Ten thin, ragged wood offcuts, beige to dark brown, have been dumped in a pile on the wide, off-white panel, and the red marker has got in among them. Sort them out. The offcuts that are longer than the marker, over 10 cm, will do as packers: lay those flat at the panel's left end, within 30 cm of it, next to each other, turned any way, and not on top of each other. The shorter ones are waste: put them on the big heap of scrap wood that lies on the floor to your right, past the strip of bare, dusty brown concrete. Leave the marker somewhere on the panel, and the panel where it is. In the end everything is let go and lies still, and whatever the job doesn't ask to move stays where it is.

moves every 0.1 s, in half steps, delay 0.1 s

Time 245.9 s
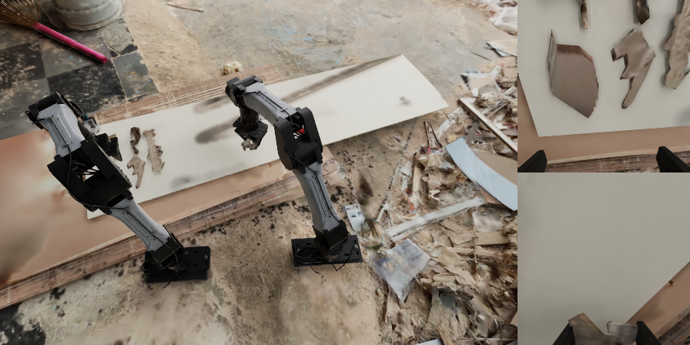C561 R490708390504600496580495440048 L376689359500600499596500527090

R500482504506500503500
R500494502
R500506502
R500508502
R500508500
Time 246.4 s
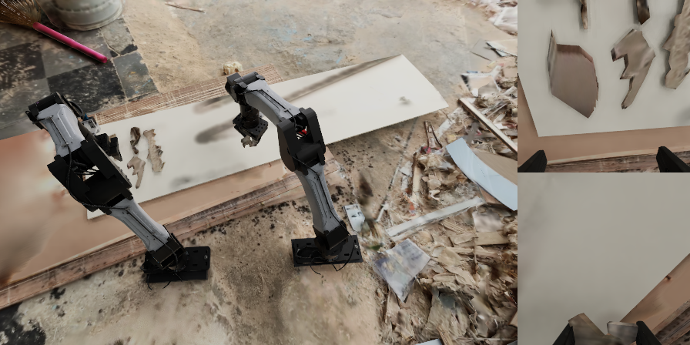C561 R490704391502600500580498440048 L376689359500600499596500527090

R500508500
R500508500
R498506502
R500504502
R500504502
R500504500
R527504492498498500500
R558504483498494500500
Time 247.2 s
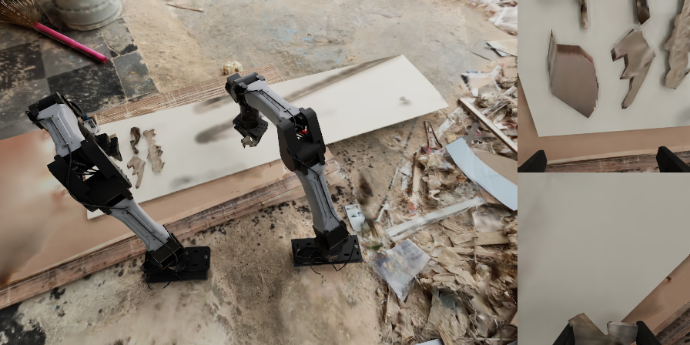C561 R490705391502600500580498441048 L376689359500600499596500527090

R580498477500492500500
R561480491506494505500
R554470501511492507500
R556476497511490507500
R574486482506488503500
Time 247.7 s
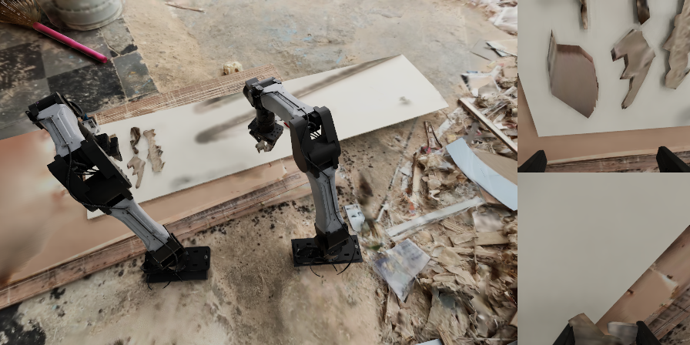C561 R504707386503600497582495442048 L376689359500600499596500527090

R555486491506492503500
R557484495508492505500
R561486491508490505500
R576488481504488502500
R557484491506490503500
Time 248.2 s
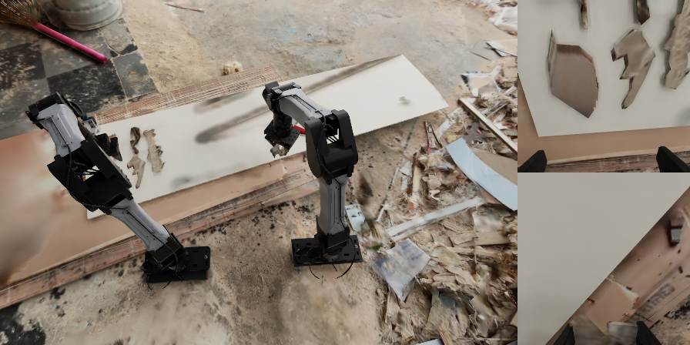C561 R518707382503600497584496446048 L376689359500600499596500527090

R555484493506490503500
R559488489506488503500
R574492478504488502500
R559488487504490502500
R557488489506488503500
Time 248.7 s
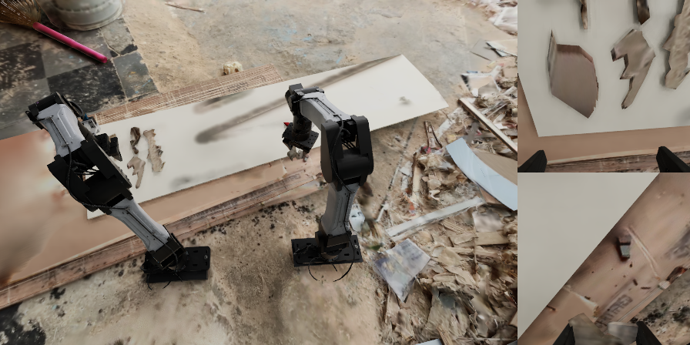C561 R532706378503600497586496448048 L376689359500600499596500527090

R561490487506486503500
R574492478504486502500
R557490487504490502500
R555488489504488502500
R560492485504486502500
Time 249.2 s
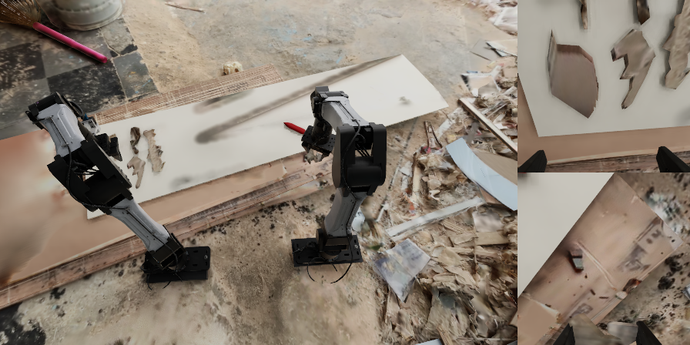C561 R546705375503600498587497452048 L376689359500600499596500527090

R574492476504486502500
R558492483504490502500
R555490487504488502500
R557492487504486502500
R572494478504486504500
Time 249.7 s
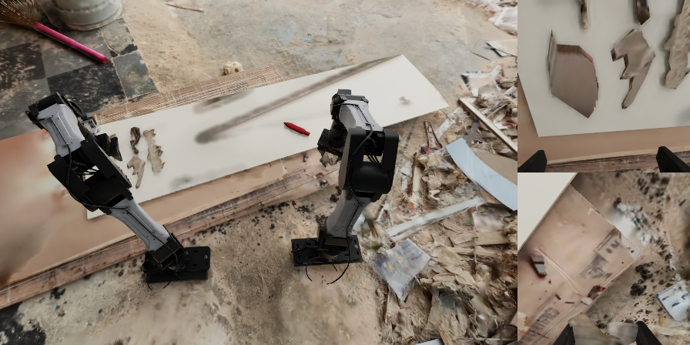C561 R558705371502600498590497456048 L376689359500600499596500527090

R556492483504488502500
R554490485504486502500
R556492485504484502500
R572492480504486502500
R556492485504490502500
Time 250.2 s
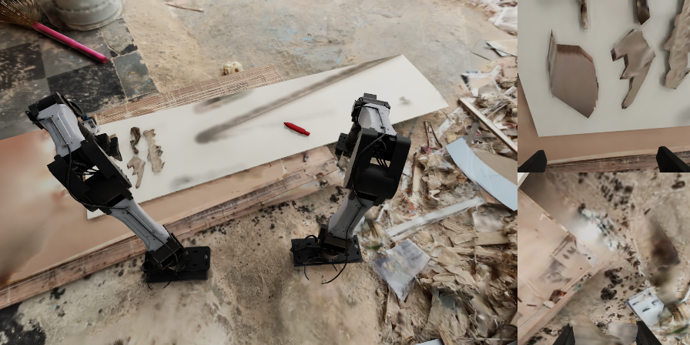C561 R572705366502600498591497459048 L376689359500600499596500527090

R553492489504486502500
R559492489504484502500
R575492487506484503500
R561492493506488503500
R558496497504486504500
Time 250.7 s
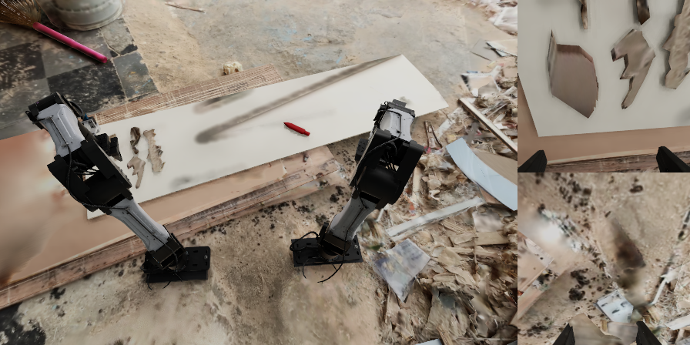C561 R585705362502600499593498463048 L376689359500600499596500527090

R563500495502486504500
R575500491502486504500
R557500491502490504500
R553498491501486506500
R559498489501486506500
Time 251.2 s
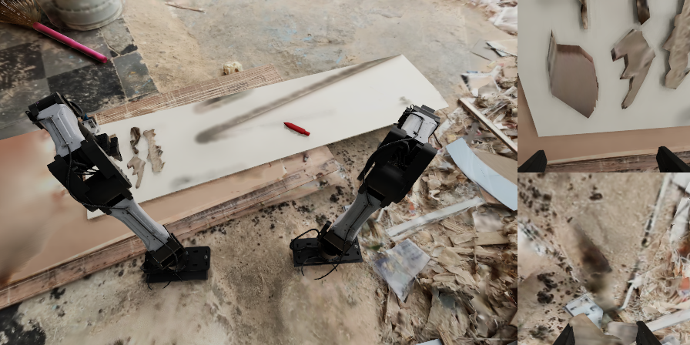C561 R600704358503600500594497466048 L376689359500600499596500527090

R575498487501486506500
R555500487501490506500
R551502488501488506500
R555502487501486506500
R573502486501486506500
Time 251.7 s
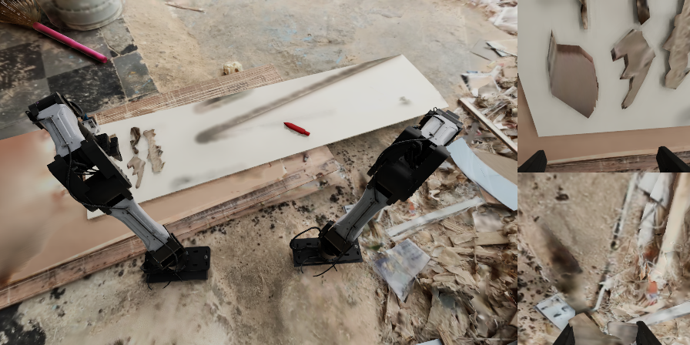C561 R614704354503600500596497471048 L376689359500600499596500527090

R555502487501490506500
R553504487501490508500
R554504485499488508500
R572506484501486508500
R552508484501490508500
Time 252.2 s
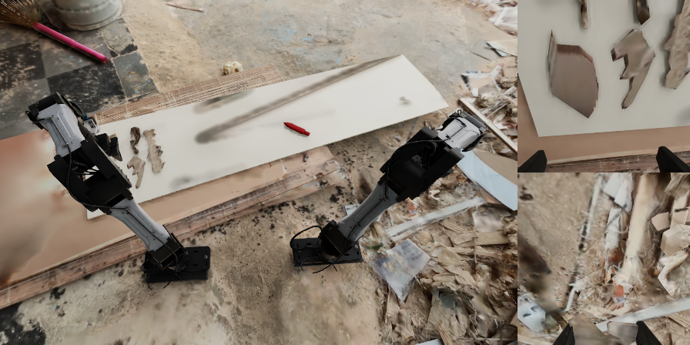C561 R626704351504600500597497476048 L376689359500600499596500527090

R548516482501490508500
R548522484501488508500
R566530486501488508500
R549526488501492508500
R539542487501492508500
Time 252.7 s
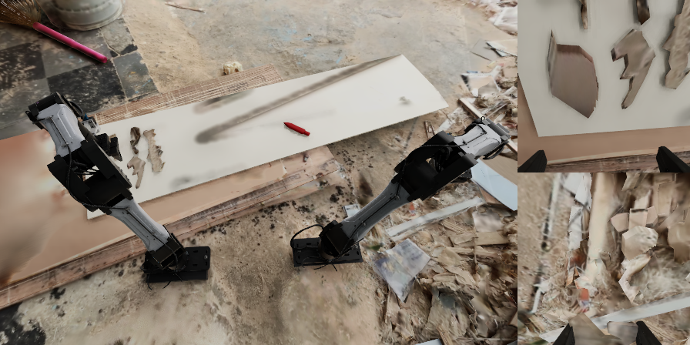C561 R642707347504600500598496480048 L376689359500600499596500527090

R529552491501490508500
R537558493501490508500
R536554499504490504500
R530548499504494502500
R520540502506494501500
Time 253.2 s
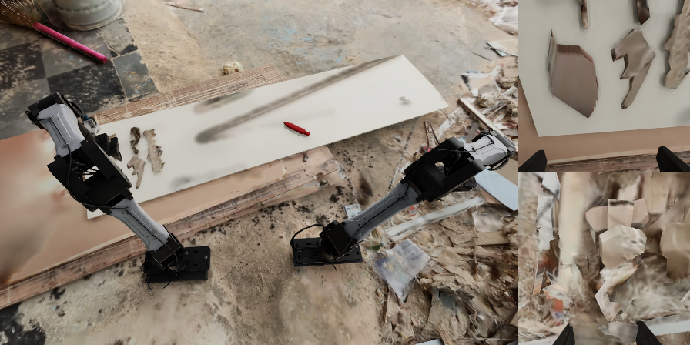C561 R649716344500600498599499485048 L376689359500600499596500527090

R515540507506496501500
R512542505504498502500
R504546502503498506500
R500538500503498508500
R498536500503500506500
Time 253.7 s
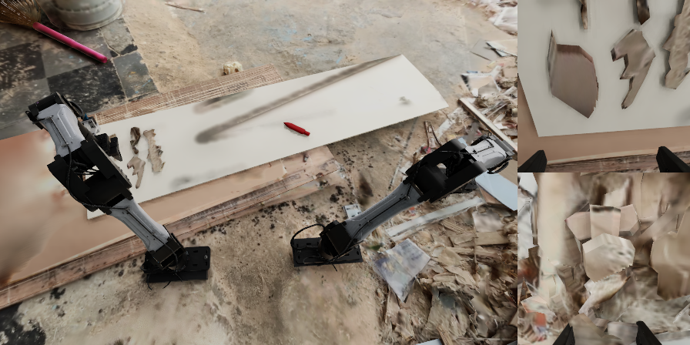C561 R652720344503600499599497487048 L376689359500600499596500527090

R498534500503500506500
R498536502503500506500
R496540502503500508500
R494538499501500508500
R494538499501500508518
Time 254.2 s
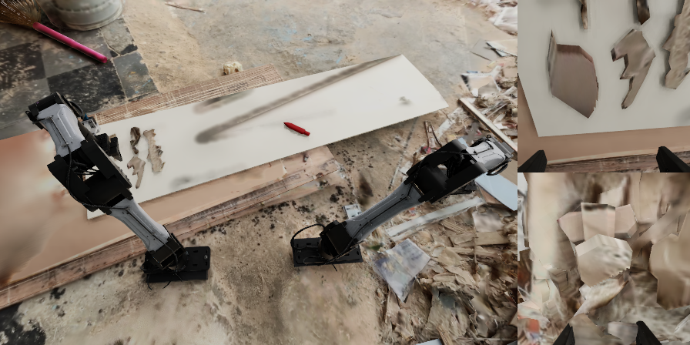C561 R653722344503600500599497488048 L376689359500600499596500527090

R492538499501500508518
R492536499501502508511
R490536497501502510500
R490536497501502510500
R490536497501502510500
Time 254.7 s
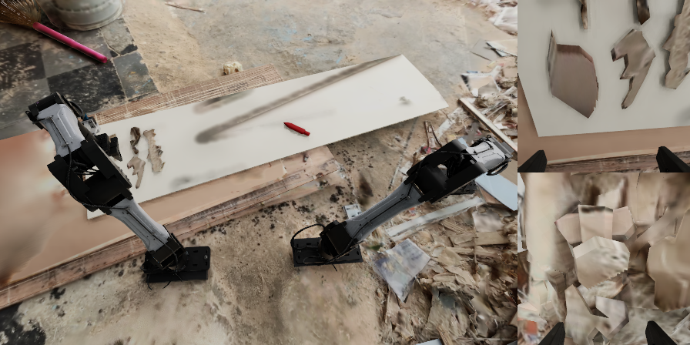C561 R653722344504600500599496488065 L376689359500600499596500527090

R490534497501502510500
R490534497501502510500
R488534499501502510500
R490534499501502510500
R490534497501502510500
R490534497501502510500
R490534499501502510500
R490534499501502510500
R490534499501502510500
R490534499501502510500
R490534499501502510500
R490534499501502510500
R490534499501502510500
R490506499501502510500
R490476499501502510500
R480440500501502510500
R468404501503502508500
R449380508504500504500
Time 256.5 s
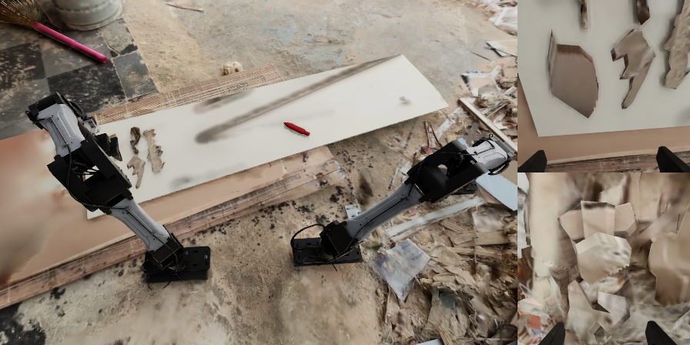C561 R653721343501600499599499488065 L376689359500600499596500527090

R432360514
R420348521506502497500
R403354526506502497500
R392374523506504501500
R388388516504504504500
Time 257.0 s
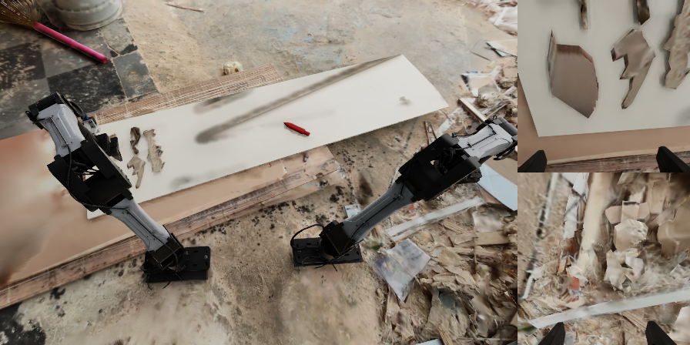C561 R642701345502600499599498489065 L376689359500600499596500527090

R419420509504506504500
R447444505504506502500
R468464501504506502500
R476472500504504502500
R482470500506504501500
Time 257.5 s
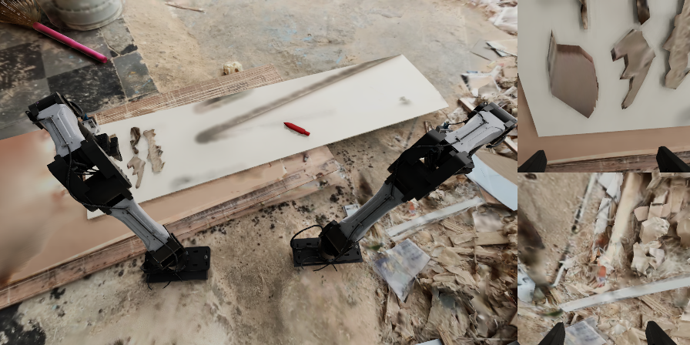C561 R632693347500600498599499489065 L376689359500600499596500527090

R482470500506504501500
R484470503506504501500
R490476503
R494486503
R500496504
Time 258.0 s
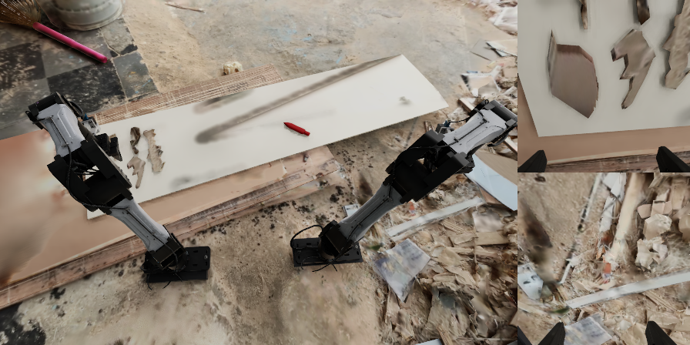C561 R630689347500600500599500487065 L376689359500600499596500527090

R504498504
R504498504
R506498503
R506498503
R506498503
R504500502
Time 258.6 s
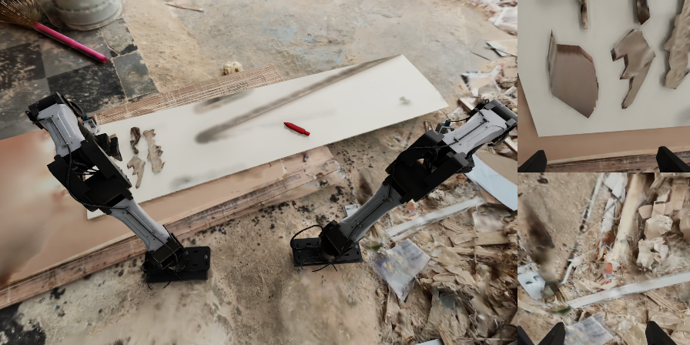C561 R630689347499600500599501486065 L376689359500600499596500527090

hold
hold
hold
hold
hold
